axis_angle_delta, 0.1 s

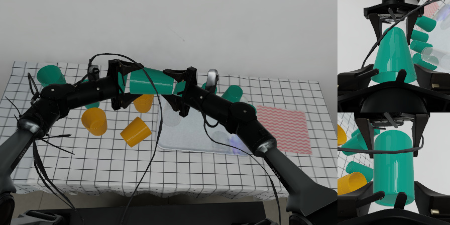R 374 -13 297, 56 78 -27, 47 -3 88, 63. L 376 72 297, 53 -81 -26, -43 1 -90, 80. Camera 5 10 838, 45 -5 -89, 4 -100 8

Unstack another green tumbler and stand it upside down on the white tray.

right position: 0.0 0.0 0.0; rotation: 0.23 -0.97 0.11 0.1; gripper: 2.3
left position: 0.0 0.0 0.0; rotation: 0.30 -0.94 0.17 0.2; gripper: 3.8
